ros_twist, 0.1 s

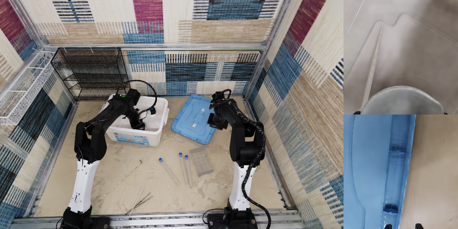R 450 -312 67, 21 -9 -97, -39 -92 0, 21. L 480 106 62, 13 -24 -96, -94 -34 -4, 65. Camera -122 -53 886, 63 -2 -77, -3 -100 0

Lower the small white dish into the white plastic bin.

right_twist: {linear: {x: 0.000, y: 0.000, z: 0.000}, angular: {x: 0.00, y: 0.00, z: 0.00}}
right_gripper: {position: 0.022}
left_twist: {linear: {x: 0.004, y: -0.010, z: -0.045}, angular: {x: -0.01, y: -0.02, z: 0.00}}
left_gripper: {position: 0.055}
